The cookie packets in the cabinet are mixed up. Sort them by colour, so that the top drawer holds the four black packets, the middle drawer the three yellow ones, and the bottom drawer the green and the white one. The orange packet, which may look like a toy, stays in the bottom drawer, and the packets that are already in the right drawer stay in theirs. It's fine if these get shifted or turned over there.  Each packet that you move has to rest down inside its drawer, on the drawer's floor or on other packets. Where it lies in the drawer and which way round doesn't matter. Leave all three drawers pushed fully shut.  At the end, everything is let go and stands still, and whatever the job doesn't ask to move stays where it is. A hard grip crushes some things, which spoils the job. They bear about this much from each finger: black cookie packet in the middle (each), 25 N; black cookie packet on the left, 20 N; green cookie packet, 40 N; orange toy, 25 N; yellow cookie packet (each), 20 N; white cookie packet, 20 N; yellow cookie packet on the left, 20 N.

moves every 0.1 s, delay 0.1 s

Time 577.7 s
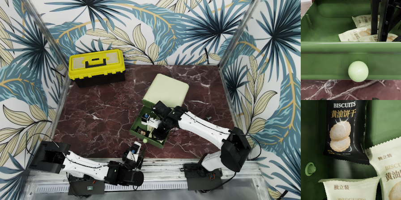C559 R508714321462592489539526588036 L490714307539535585591499458043

R504506494496501496500 L503498499
R504506494496501496500
R504506494496501496500
R504505494496501496500
R504505494496501496500
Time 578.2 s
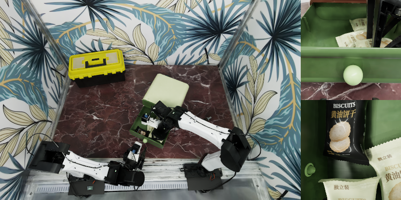C559 R508714321462592489539527588036 L491713307540535585591499458043

R504504494497501497500
R504503494497501497500
R504503494497501497500
R504503494498501497500
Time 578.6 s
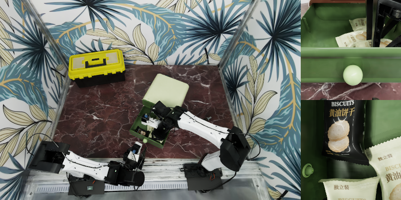C559 R508715321463592489540527588036 L491713307540535585591500458043

R504503494498500497500
R504503495498500497500
R504503495498501497500
R504503495498501497500
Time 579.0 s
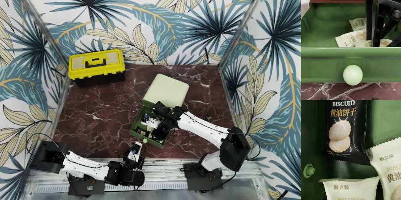C559 R508715320463592488540527588036 L491713307539535585591500458043

R504503495498501497500
R504503496498500498500
R505503496498500497500
R505503496498500498500
R504503496498500498500
R504503496498500498517
R504502496498500498517
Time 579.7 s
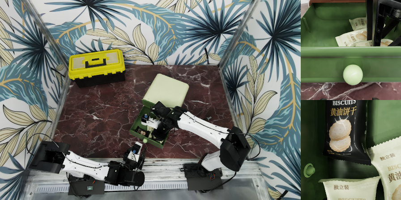C559 R508715320463592488540527587042 L491713307539535585591501458043

R504502496498500498510
R504502496
R504502496
R504502496
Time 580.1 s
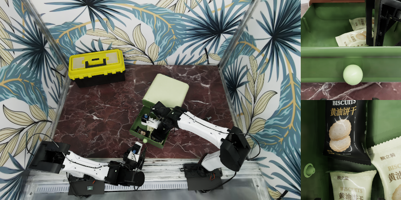C559 R508715320463592488540527587052 L491713307539535585591501458043

R508492498
R511481500
R509470505499500498500
R504459509500499498500
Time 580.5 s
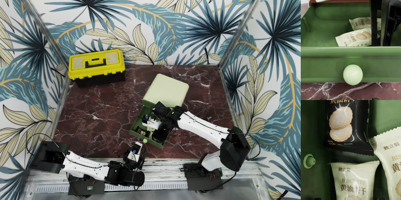C559 R510713319467593485542529586052 L491713307539535585591501458043

R490464512499498494500
R481478512496497488500
R478493511494497484500
R480499507494497484500
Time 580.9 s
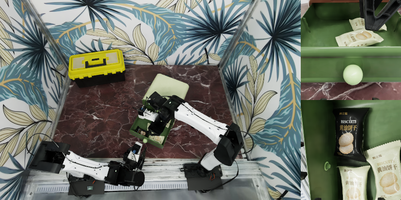C559 R502703325472594483541528587052 L491713307539535585591501458044

R486497505495498486500
R495495502498500490500
R497496502498500491500
R498497501498500491500
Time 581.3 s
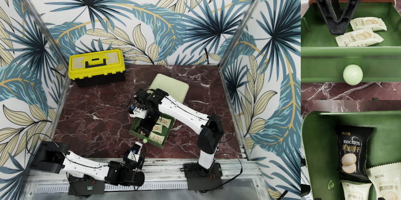C559 R498703326482596479542527587052 L491713307539535585591501458044

R493497504498500492500
R494499503499500493500
R496499502499500493500
R496498502499499494500
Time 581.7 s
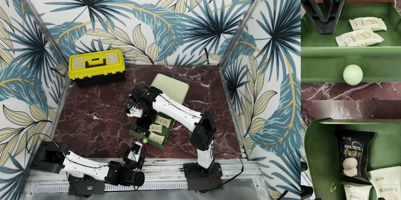C559 R494703327487597478543526587052 L491713307539535585591501458044

R495498503499499494500
R497499502499500494500
R500499501499500495500
R502499499499500496500
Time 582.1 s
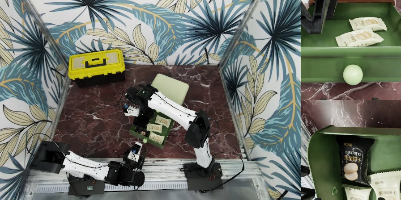C559 R492702328490597476543525587052 L491713307539535585591501458044

R503499500500500497500
R502499500
hold
hold
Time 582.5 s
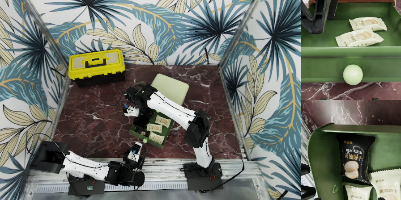C559 R492702328491597476543525587052 L491713307539535585591501458044

R500503501502501502500
R499506501504502506500
R499507500504503509500
R496501502507504513500
R491495505508505518500
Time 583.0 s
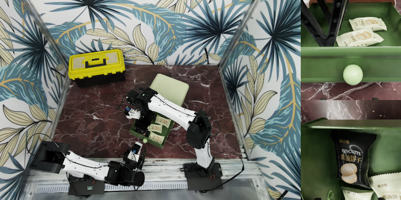C559 R494707326490597476544525586052 L491713307539535585591501458044

R490495506508505518500
R489497506507505518500
R488499507507504517500
R489498507506504515500
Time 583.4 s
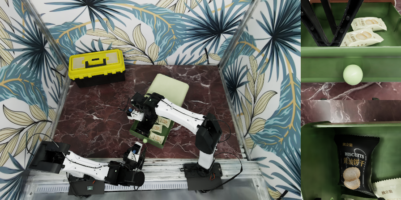C559 R494709325478596481544527586052 L491713307539535585591501458044

R488497507505503512500
R489496506504503510500
R490496505503502508500
R493497503503502506500
